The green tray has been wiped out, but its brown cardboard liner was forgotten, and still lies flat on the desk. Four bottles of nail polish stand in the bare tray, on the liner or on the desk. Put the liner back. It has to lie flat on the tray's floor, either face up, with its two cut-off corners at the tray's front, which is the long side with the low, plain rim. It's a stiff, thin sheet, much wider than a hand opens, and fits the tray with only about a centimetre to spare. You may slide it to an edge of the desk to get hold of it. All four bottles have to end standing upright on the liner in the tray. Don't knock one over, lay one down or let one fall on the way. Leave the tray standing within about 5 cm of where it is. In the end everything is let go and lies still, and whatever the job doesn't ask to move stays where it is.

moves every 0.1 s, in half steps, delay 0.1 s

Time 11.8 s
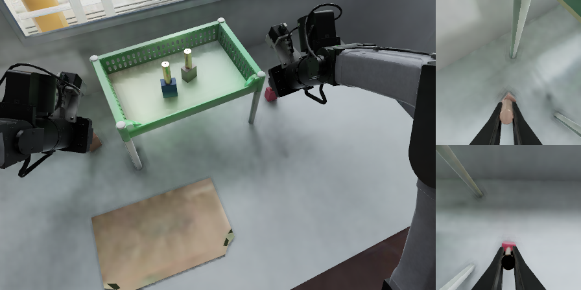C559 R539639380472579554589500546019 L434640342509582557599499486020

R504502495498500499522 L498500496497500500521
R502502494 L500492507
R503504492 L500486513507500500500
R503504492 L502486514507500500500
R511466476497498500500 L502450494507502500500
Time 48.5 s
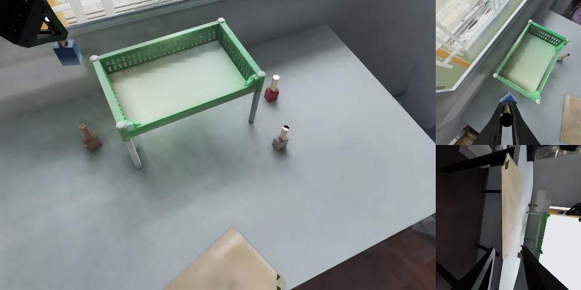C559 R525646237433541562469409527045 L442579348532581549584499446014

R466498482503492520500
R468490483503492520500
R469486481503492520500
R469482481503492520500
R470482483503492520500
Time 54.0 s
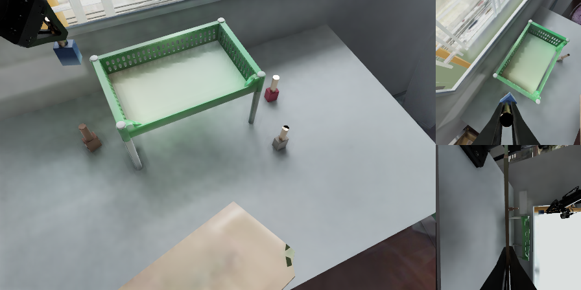C559 R506613255429533562484406531004 L442579348532581549584499446014

R482380597522518494497
R476374598521518498497
R474376604519516502497
R471376608520516507497
R471392598514508511497
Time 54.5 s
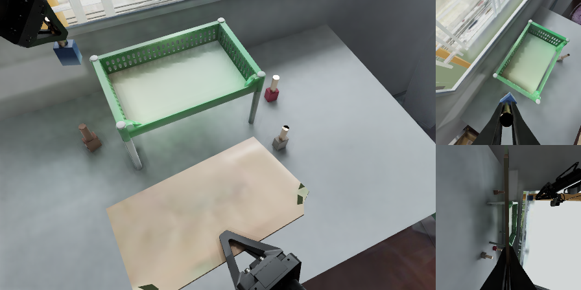C559 R505596277443529577484404524004 L442579348532581549584499446014

R468408586510498510497
R467420577508492509497
R466430555508490509497
R466434555507488510497
R467438563509488512497
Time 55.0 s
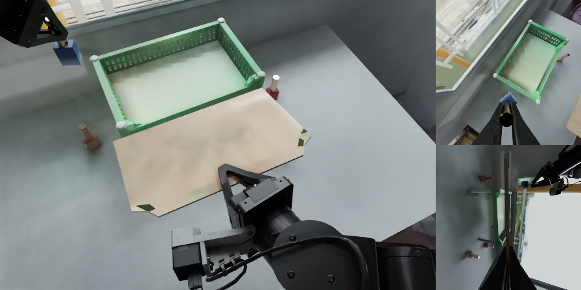C559 R504589295449529581484404524004 L442579348532581549584499446014

R472436584508490513497
R470436563509490514497
R464432561512488514497
R459432567514488515497
R462432587514490515497
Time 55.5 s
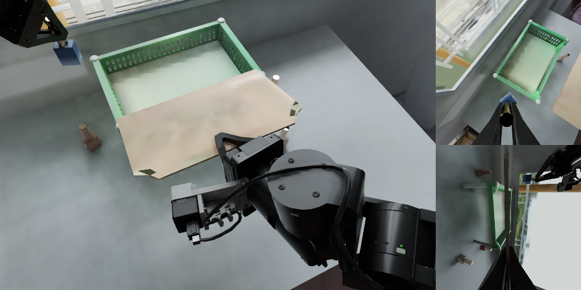C559 R503589308449532580483405527004 L442579348532581549584499446014

R467432570514492515497
R461432565510488513497
R454434571507488510497
R454440591502492507497
R464452571504492505497
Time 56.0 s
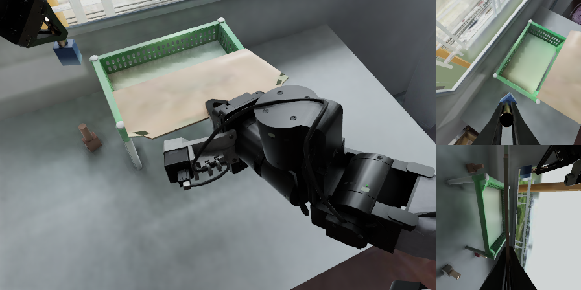C559 R500587323448535578484406531004 L442579348532581549584499446014

R462466564497492500497
R459478564492490497497
R454480578491492496497
R463484565494494495497
R469488554494494495497
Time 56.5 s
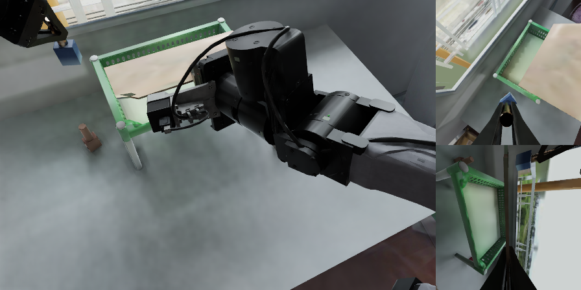C559 R494587337449542575482409538004 L442579348532581549584499446014

R471486545494494495497
R473482549497494498497
R476482545497496498497
R479484537
R480482533500496500497
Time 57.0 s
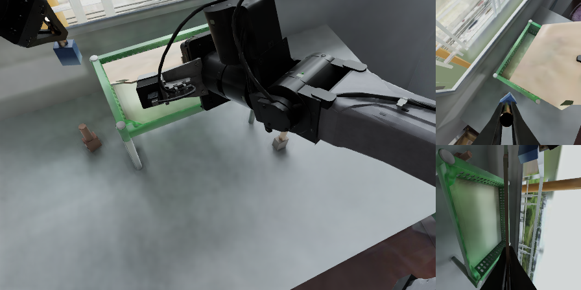C559 R490588345450549571478413545004 L442579348532581549584499446014

R483482530502496501497
R484480531502496501497
R483480532
R483478532502496501497
R484478528
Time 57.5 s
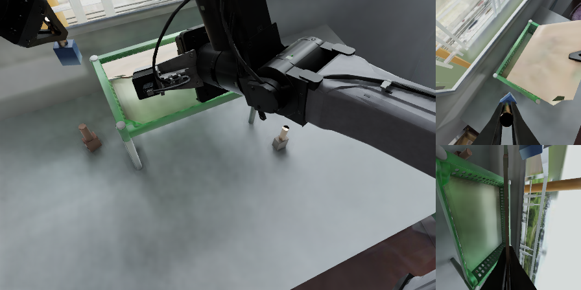C559 R488589348451553569476415548004 L442579348532581549584499446014

R486478522
R490478517506496502497
R491478516508498503497
R490476517508498503497
R490476517508498503497
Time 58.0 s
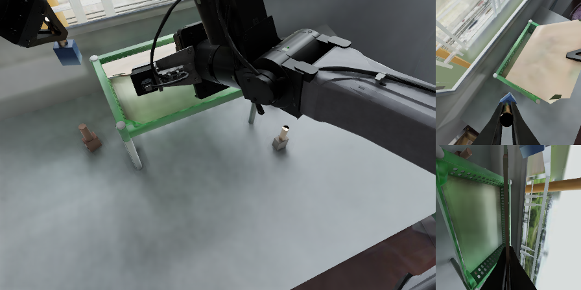C559 R488590349451554568475416549004 L442579348532581549584499446014

R491478516508498503497
R494484511506498502497
R495490506
R496492505
R496494505
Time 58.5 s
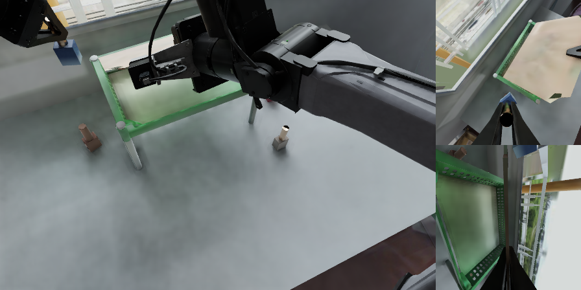C559 R487588351450553569476415548004 L442579348532581549584499446014

R498492503
R498492503
R498494503
R499494502
hold
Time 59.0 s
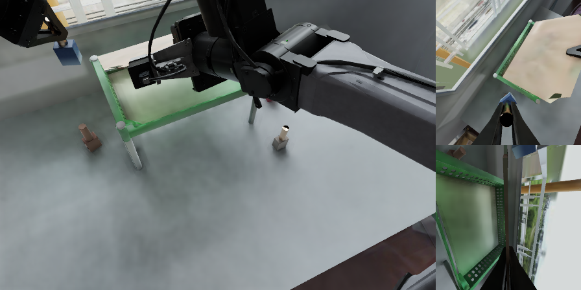C559 R487587351449552569476415546004 L442579348532581549584499446014

hold
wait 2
R502510504
R504520505502502501497
R504532508503502500497
R507548508503502500497
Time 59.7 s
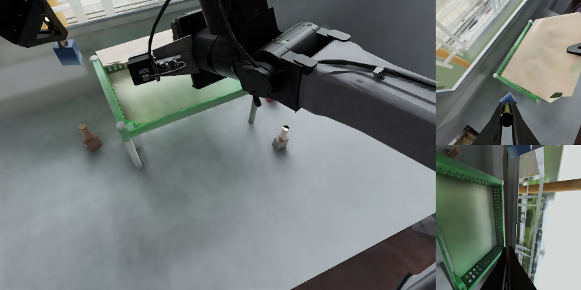C559 R486586352449549570478413545004 L442579348532581549584499446014

R508546503
R506536502
R503522500
R502520497
R504546498496502495497
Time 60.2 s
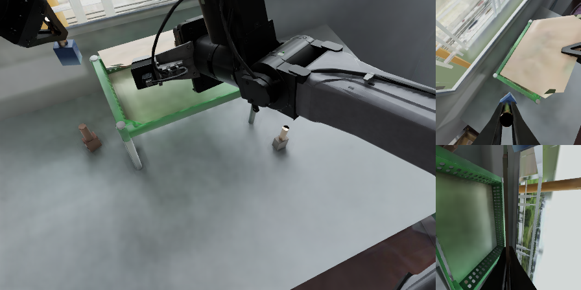C559 R487589353448547571479412543004 L442579348532581549584499446014

R504566498496502495497
R504564498496500495497
R502560501
R500544503
R500540503
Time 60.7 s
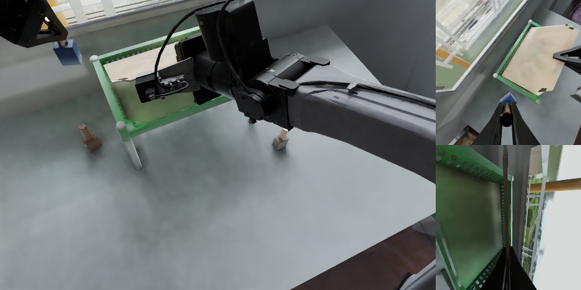C559 R487597353449549571478413544004 L442579348532581549584499446014

R502536501
R503536500
R503534500
R503534500
R503536500
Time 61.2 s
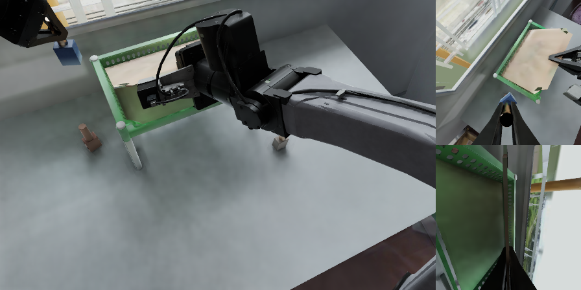C559 R486601354449548571478412543004 L442579348532581549584499446014

R504536498
R502536497
R504530495
R504524495
R504522495
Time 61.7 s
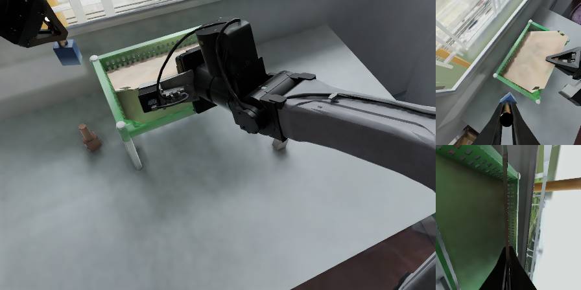C559 R486604354449548572479412543004 L442579348532581549584499446014

R504520495
R504522495
R504522495495500496497
R504520495
R502514497
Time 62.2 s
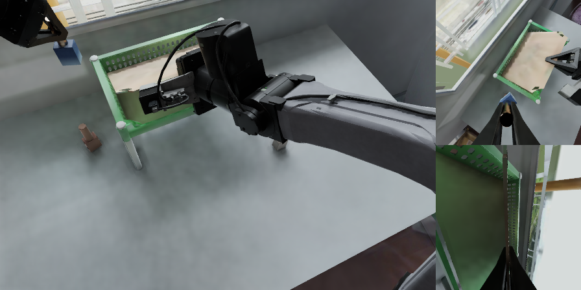C559 R487605354449548571478413543004 L442579348532581549584499446014

R502508497
R501504498
R501504498
R501504498
R501504498
R501504498
R501504498
R501504498
R501504498
R501504498
R501504498
R501504498
R501504498
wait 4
R501516498492500494521
R501526498484500491521
R501536498478502489516
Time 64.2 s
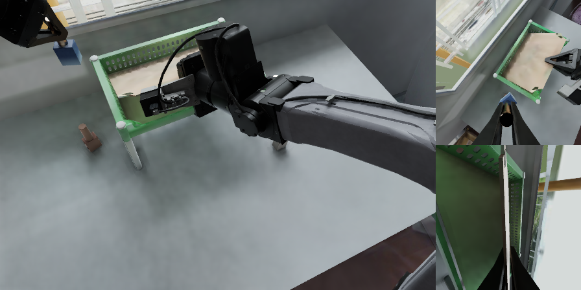C559 R487607353450551570476414546016 L442579348532581549584499446014

R498526503479502492500
R495514506479502494500
R495510506479502494500
R496502505486502499500
R496494502492502501500
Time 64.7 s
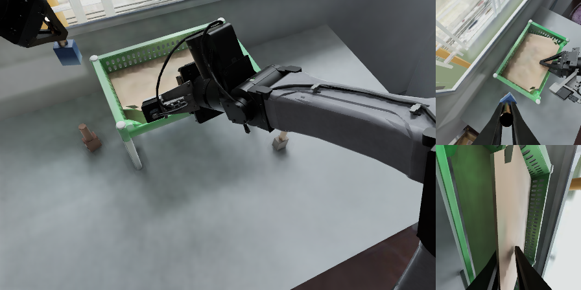C559 R487616353455565562469424557024 L442579348532581549584499446014

R496488502
R496486502
R498478496
R503472490
R506466482
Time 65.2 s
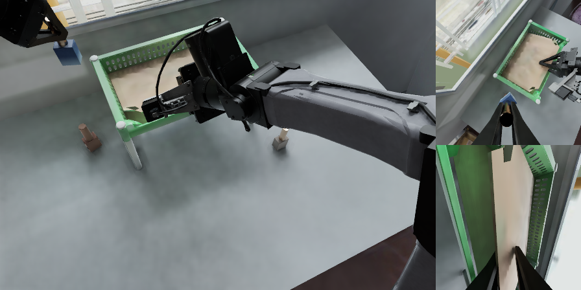C559 R488617353456567560469426559024 L442579348532581549584499446014

R510458477
R512452471
R514446465
R514442465
R514440465504502505500
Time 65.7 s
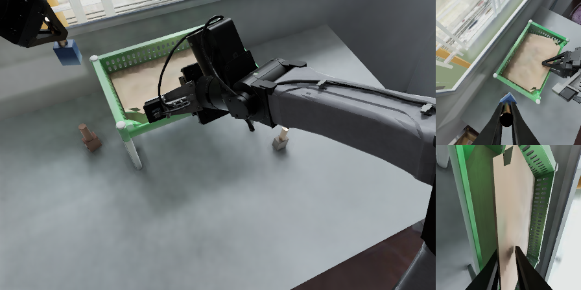C559 R490615351457569559468428561024 L442579348532581549584499446014

R532420444502508511500
R550402417498516519500
R565414421492526527500
R570434440489534534500
R572472477485540536500
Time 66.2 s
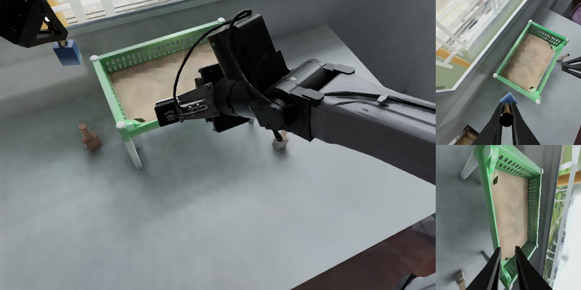C559 R497605340455567559478428566024 L442579348532581549584499446014

R574502498481542536500
R580502520481542538500
R577488528486542542500
R544466521497528538500
R538460523500526540521
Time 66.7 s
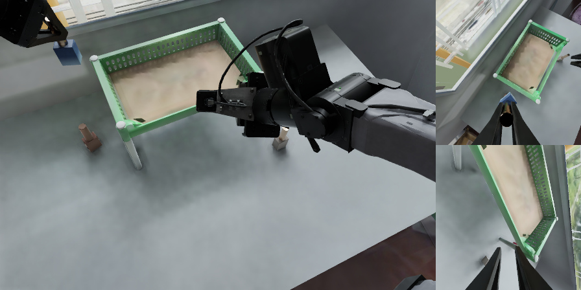C559 R515612340462572558507440580024 L442579348532581549584499446014

R541464526500528543521
R535464524503522535512
R544466528502526534500
R543466530501526538500
R533464523505520534500
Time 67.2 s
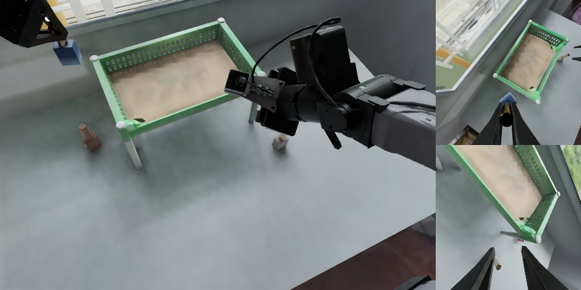C559 R525614344462571559530450581044 L442579348532581549584499446014

R542468527502524534500
R543468530502526537500
R550476540499532542500
R554490548496536542500
R537504553494536541500
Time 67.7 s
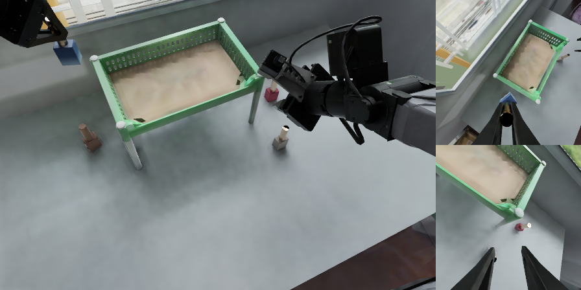C559 R538616349462570561555464575044 L442579348532581549584499446014

R525522559491534541500
R513532562490534540500
R507522563495530536500
R501506561501526531500
R496482552509518524500
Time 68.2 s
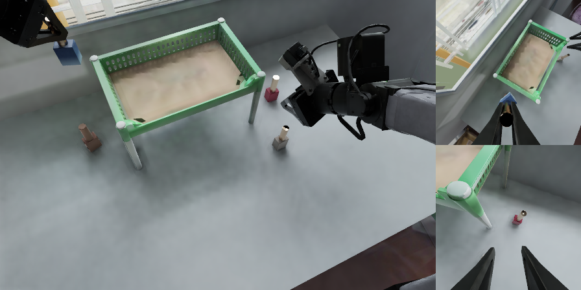C559 R544628357463572559576487564044 L442579348532581549584499446014

R495470554513516520500
R495466554514514518500
R496472555512512517500
R498476549511512516500
R497476543510510513500
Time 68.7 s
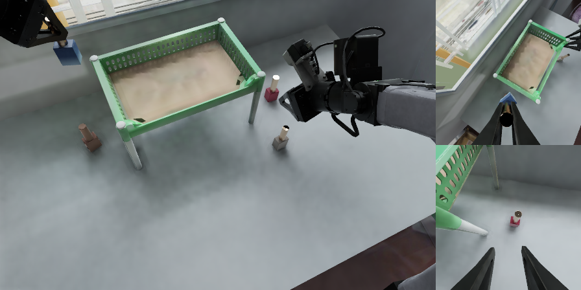C559 R545631361463571560583496556044 L442579348532581549584499446014

R496472542513508512500
R496472542513508512500
R497474543512508511500
R497472540513506510500
R495468536514504508500
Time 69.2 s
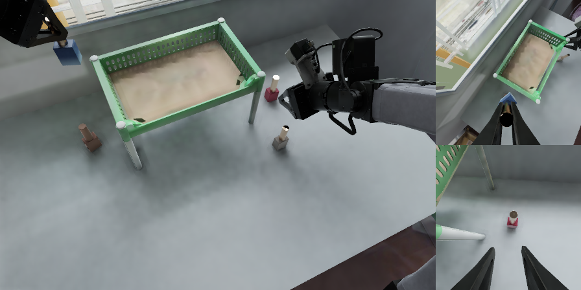C559 R546633364463571560586502551044 L442579348532581549584499446014

R494464531515502506500
R493464530516502505500
R494464528516500505500
R494464528516500505500
R495468524513500502500
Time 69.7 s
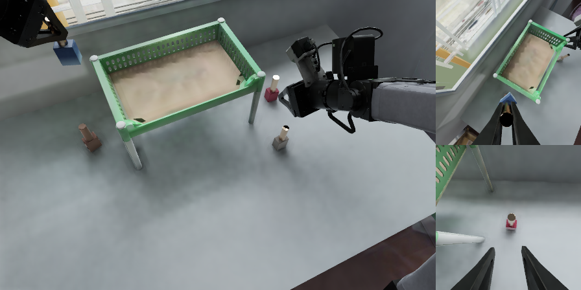C559 R545633365462569561587503550044 L442579348532581549584499446014

R497476518512500501500
R498486509
R499496502
hold
hold
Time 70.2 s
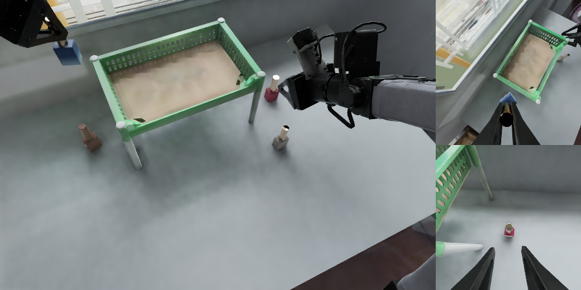C559 R545629369462565565587501550044 L442579348532581549584499446014

R501502496
R501502496
R501502496
R501502496
R501502496
R501502496
R501502496
R501504496
R500502497
R501502496
R501502496
R500502497
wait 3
R492518514
R485530529
R483540540
R484534541
R485520544
R485506546507502500500
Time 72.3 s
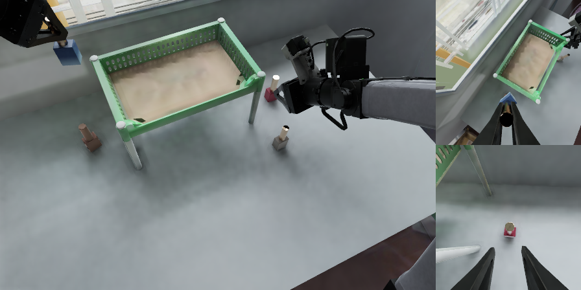C559 R544636370462568563586502551045 L442579348532581549584499446014

R485506549507504500500
R485510544506504502500
R487514538
R490510533
R490508533
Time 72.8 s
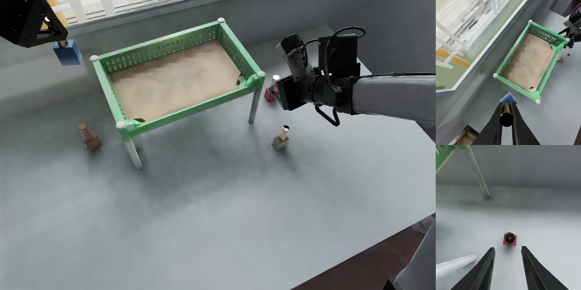C559 R542638374461567563586502551045 L442579348532581549584499446014

R489506534
R488510536
R489508532
R492506527
R494502525
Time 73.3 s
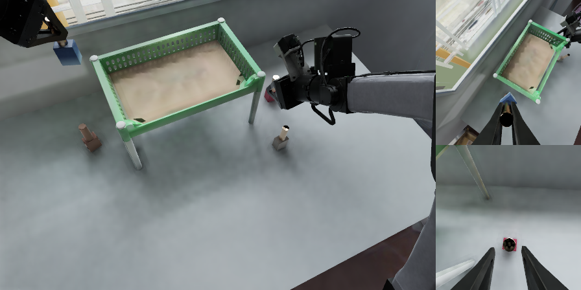C559 R541639376461567563586502551045 L442579348532581549584499446014

R494500525
R495500524
R496502519
R497502510
R498500506
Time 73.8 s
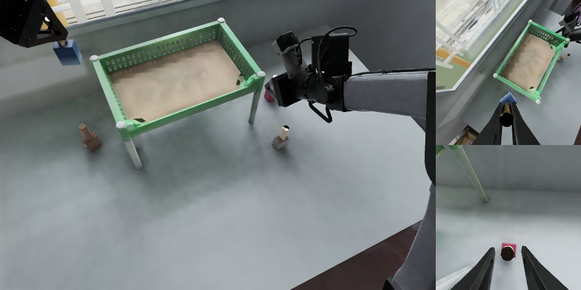C559 R540640378462566565587501550045 L442579348532581549584499446014

hold
hold
hold
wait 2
R501502498498500499462
R501502498498500499462
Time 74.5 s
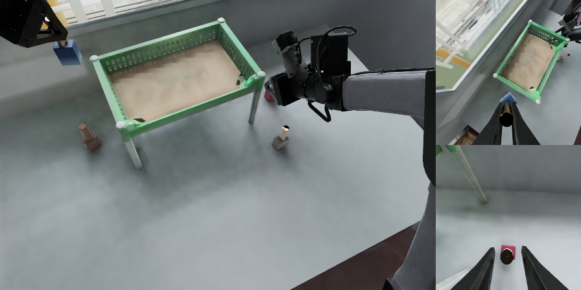C559 R540639379462565566587501549036 L442579348532581549584499446014

R501502498498498499481
R500502497498498499492
R500502497498498499492
R502502497498500499492
R502472497
R501442498
R500414497
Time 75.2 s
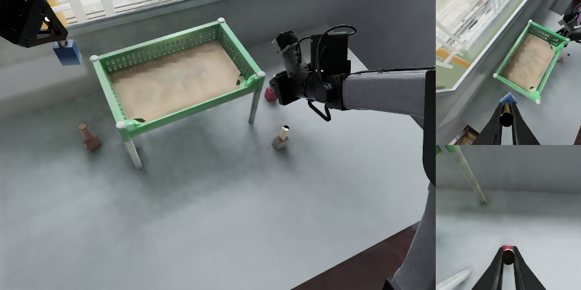C559 R540639379462566565587501549016 L442579348532581549584499446014

R501412496
R500392493504498501490
R500380490504496501490
R502368491504496501490
R501386488506496502490
